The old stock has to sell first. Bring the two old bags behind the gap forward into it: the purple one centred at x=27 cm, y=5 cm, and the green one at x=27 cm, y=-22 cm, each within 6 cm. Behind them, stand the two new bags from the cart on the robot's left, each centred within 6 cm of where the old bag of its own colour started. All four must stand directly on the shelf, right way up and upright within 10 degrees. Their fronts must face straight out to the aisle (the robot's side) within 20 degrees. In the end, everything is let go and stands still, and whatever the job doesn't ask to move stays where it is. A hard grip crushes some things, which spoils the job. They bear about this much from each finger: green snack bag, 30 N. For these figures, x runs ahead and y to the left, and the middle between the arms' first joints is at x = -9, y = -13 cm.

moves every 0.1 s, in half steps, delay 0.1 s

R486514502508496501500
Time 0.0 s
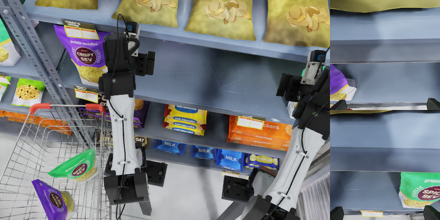C563 R599699377515555582598499483092 L480699401515556581598500481093

R472526506516490502500
R453550508527484503494
R439562512537478505494
R433578515537476507492
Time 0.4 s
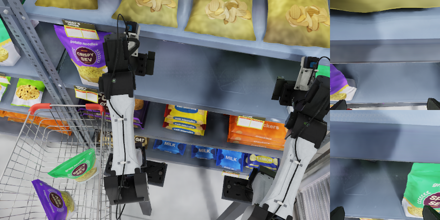C563 R596704379512544589599497488089 L480699401515556581598500481093

R434582519537476509495
R438582522532478510494
R444578521528480511500
R454564520521482509500
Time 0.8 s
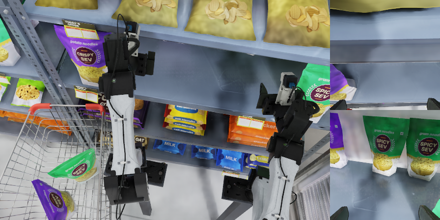C563 R586715383500519598600497501080 L480699401515556581598500481093

R462558519517484510500
R472548516511488509500
R477546513503490508500
R485530506501494506500
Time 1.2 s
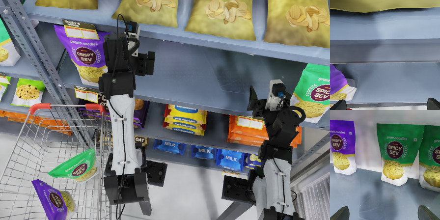C563 R580723386492506599600497508079 L480699401515556581598500481093

R490516503499496506500
R494508501499498506500
R496502501
R496504501
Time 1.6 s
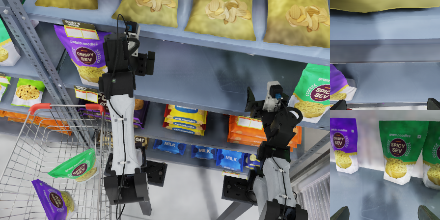C563 R579725386490506599599498510079 L480699401515556581598500481093

R496504501
R496504501
hold
hold
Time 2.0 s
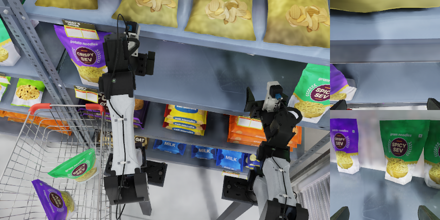C563 R579725387490506599599500511079 L480699401515556581598500481093

hold
hold
R524500513500522498500
R546500526502546498500
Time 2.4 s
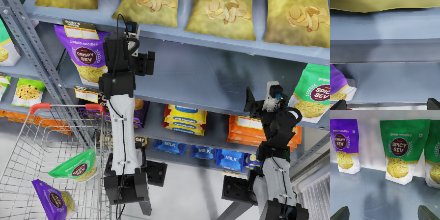C563 R578725387490505599599500510079 L480699401515556581598500481093

R549502548502564500500
R546500563502574500500
R531498581502578500500
R520480594506580497500
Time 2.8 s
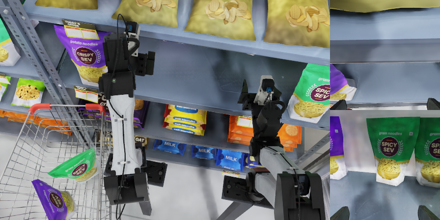C563 R577728396509506599600499491079 L480699401515556581598500481093

R504478606508582497500
R494474612510582497500
R483478615509582495506
R476480614509578493506
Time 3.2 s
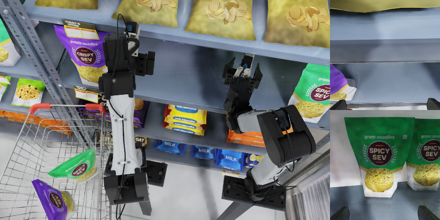C563 R571728417539504592592497461080 L480699401515556581598500481093

R472482610505574491506
R471486605501568490500
R472488594496562488500
R473494588492556487500
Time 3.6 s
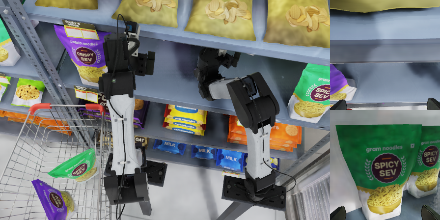C563 R562726440566497575575499434087 L480699401515556581598500481093

R478498583489548489500
R484500579487540490500
R497496573494532497505
R509496569498524500505
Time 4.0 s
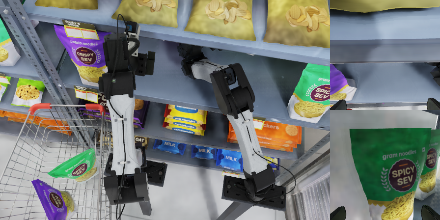C563 R556726456581494559559499419088 L480699401515556581598500481093

R521496556498516500500
R538494544496512501500
R538494525496510499500
R528492513502506502500
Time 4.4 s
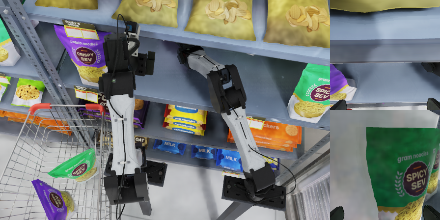C563 R557726465585495553553496415091 L480699401515556581598500481093

R515498506
R511502505
R511502505
R511502505
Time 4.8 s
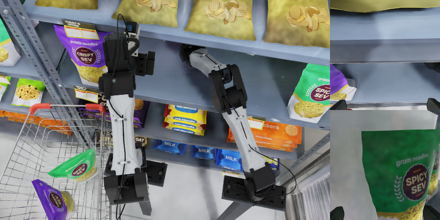C563 R558725466585495552552498415091 L480699401515556581598500481093

R509500505
R508500503
R506502501
hold
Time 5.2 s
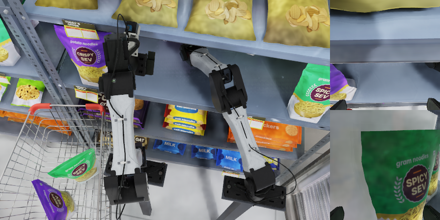C563 R559725466586495552552497414091 L480699401515556581598500481093

hold
hold
hold
hold
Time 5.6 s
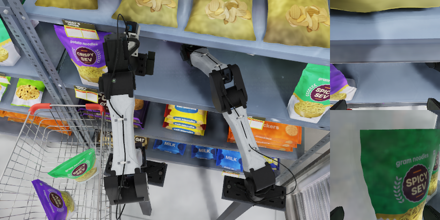C563 R559726466586495551551497414091 L480699401515556581598500481093

hold
R514496512504498501500
R527494523508496503500
R547494532508494503500
R559494539506494501500
R560494541504494501500
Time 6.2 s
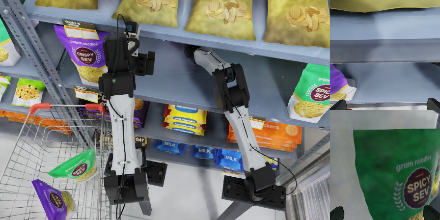C563 R565726469586496551550497414091 L480699401515556581598500481093

R553492538504496501500
R536494514502496500500
R521500491498498498500
R496502454495498495500
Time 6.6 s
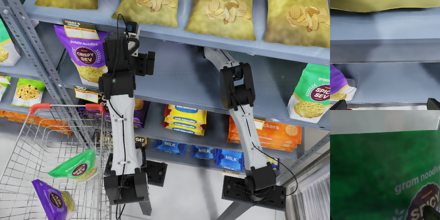C563 R575727473587496549549496413091 L480699401515556581598500481093

R478478424497498492500
R474448407499498492495
R473438399497498492495
R485442397497498492494
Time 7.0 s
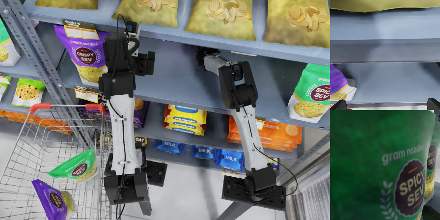C563 R574732462586494550550496414088 L480699401515556581598500481093

R499452397497500494494
R510458404499500494494
R517462409503500496494
R505464475504498498494
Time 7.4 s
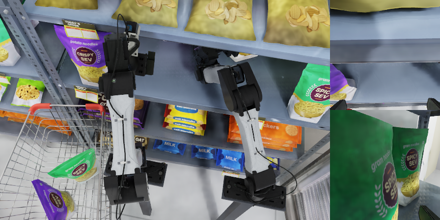C563 R573729447585491551551498414080 L480699401515556581598500481093

R491466537504496499494
R507466552504498501494
R533480540504500499494
R533500522502500500494
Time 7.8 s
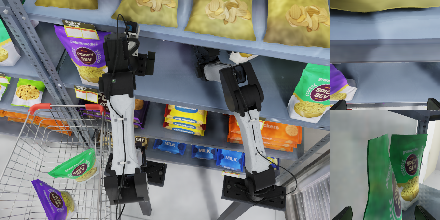C563 R574724450586491550550498414071 L480699401515556581598500481093

R518500512502498500494
R497496508504494499494
R495498505502494498494
R495498505502494498494
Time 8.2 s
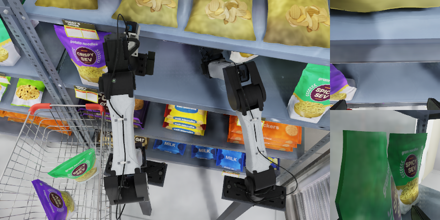C563 R578725452587491549549498413063 L480699401515556581598500481093

R495498505500496498494
R496498502500496498494
R496498502500496500494
R498500500500498500494
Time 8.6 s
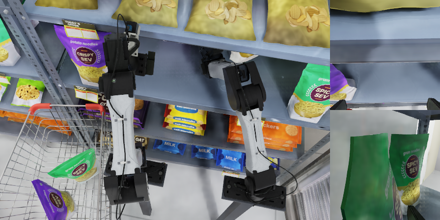C563 R578725452586490550550498414054 L480699401515556581598500481093

R498500498500498500494
R500498498500500500494
R500500498500500500494
R499500496500500500494
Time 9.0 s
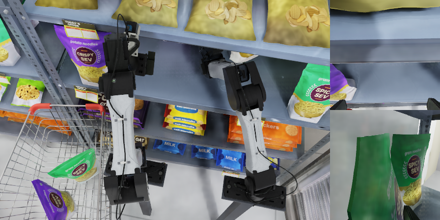C563 R578725453585490551551498414045 L480699401515556581598500481093

R499500496500500500494
R500500498500500500494
R502498498500502500494
R502498498500502500494
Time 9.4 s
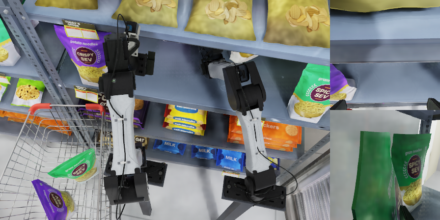C563 R577725453585490551551498414037 L480699401515556581598500481093

R501498496500502500494
R502498498498502500494
R502498498498502500494
R502498498500502500494
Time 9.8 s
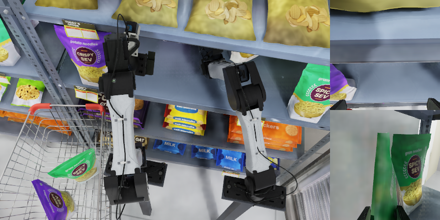C563 R577725452585490551552498414030 L480699401515556581598500481093

R502498498500502500494
R500498498498502500494
R500498498498500500495
R500498498500500500507
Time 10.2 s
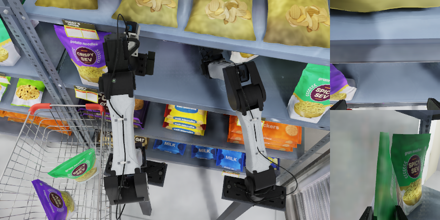C563 R577725452585490551551498414027 L480699401515556581598500481093

hold
hold
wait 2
R500484500500500500504
R500470500
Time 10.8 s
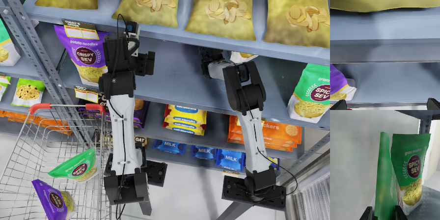C563 R577725452585490551551498414027 L480699401515556581598500481093

R495470491502496500500
R489472479504492501500
R479474460508486503500
R469474450513478504500
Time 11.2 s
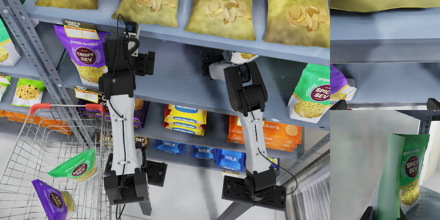C563 R578725450585491552552495415026 L480699401515556581598500481093

R457474435515464504500
R448474426517450506500
R458474425517430506500
R468474427517416506500
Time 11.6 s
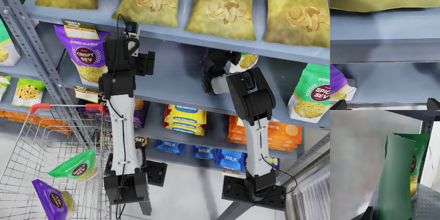C563 R574725436575491565565494424026 L480699401515556581598500481093

R499474442515412506500
R518476453511410507500
R538478453509420507500
R543480444507428507500
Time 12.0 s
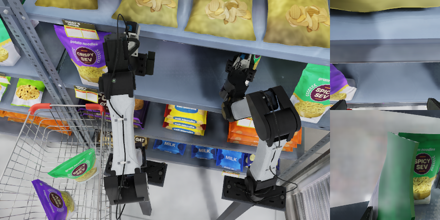C563 R578725422545492589589494455026 L480699401515556581598500481093

R539482441507440507500
R536482439507450507500
R532482448507462505500
R528484454507472505500
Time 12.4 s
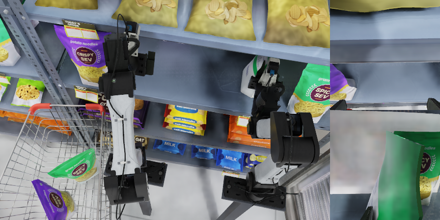C563 R591725410524494597597497475025 L480699401515556581598500481093

R522484469506482503500
R521482477506492503500
R515486488506498503500
R513488494506502503500
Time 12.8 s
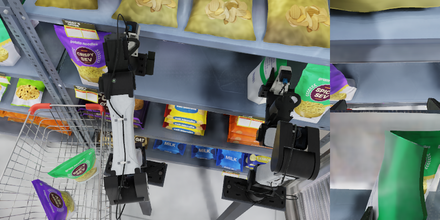C563 R596725404519494598598497481025 L480699401515556581598500481093

R510496499506502503500
R510504501506502503500
R508510503504502503500
R508514503
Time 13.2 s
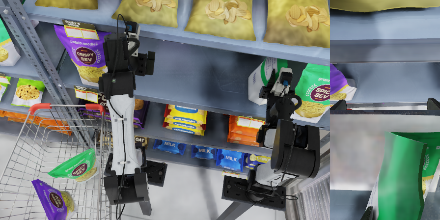C563 R596725403519491598598497481025 L480699401515556581598500481093

R508512503501502506538
R508512503499502506538
R508510501499502506519
R508506501
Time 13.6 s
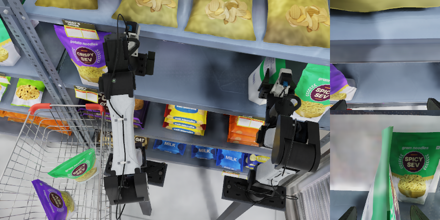C563 R596726403519491598598497481062 L480699401515556581598500481093

R508506501
R508506503
R506504503
R504504501
